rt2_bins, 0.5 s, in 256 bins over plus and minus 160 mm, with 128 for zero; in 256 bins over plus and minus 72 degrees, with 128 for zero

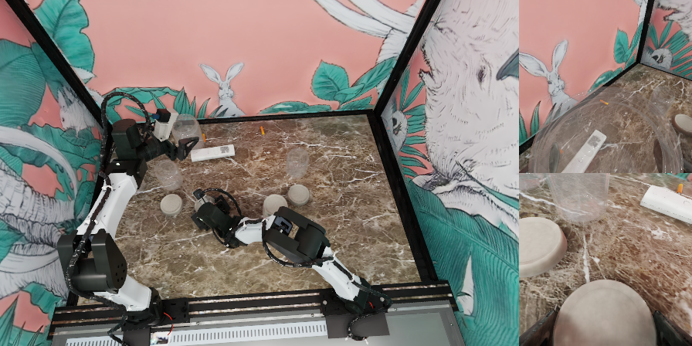R 346 163 25, 70 47 -53, 59 -81 6, 82. L 475 174 290, 63 -73 -27, -75 -66 3, 84. Camera -82 -28 992, 49 -1 -87, -6 -100 -2

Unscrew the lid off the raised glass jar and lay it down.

0 128 128 127 127 128 128 71 128 128 128 128 128 128 71
